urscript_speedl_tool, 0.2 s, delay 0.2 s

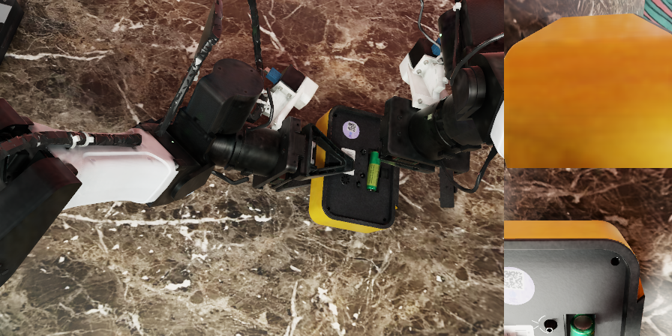R 164 682 237, -33 94 8, 94 33 -11, 0. L 103 708 226, 92 38 -9, 37 -93 -4, 40. Camera 754, 0 95 31, 100 0 0

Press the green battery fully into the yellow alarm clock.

speedl(in_tool([-0.001, 0.001, -0.003, 0.00, 0.00, 0.00]), a=5) # right
rq_move(255) # right
speedl(in_tool([0.000, 0.000, 0.000, 0.00, 0.00, 0.00]), a=5) # left
rq_move(190) # left
